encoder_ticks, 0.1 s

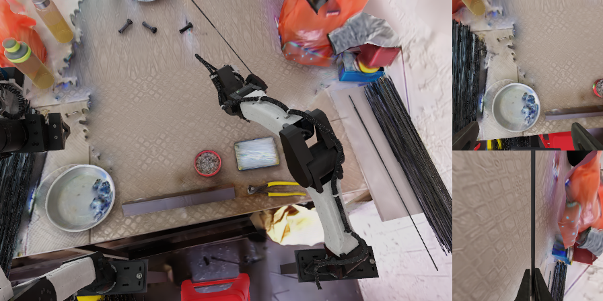R joints 30 136 103 -27 54 -25, 530 -154 64, 66 -56 -51, 27 -45 85, 4. L joints 13 76 98 -83 6 11, 277 347 310, 49 1 -87, 0 -100 0, 94. Camera -13 -10 851, 39 -2 -92, -6 -100 0
2390,3600,3218,1744,2665,1759,4,2192,2913,3164,1105,2114,2171,94

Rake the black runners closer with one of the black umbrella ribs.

2393,3633,3211,1774,2669,1780,0,2192,2913,3164,1105,2114,2171,94
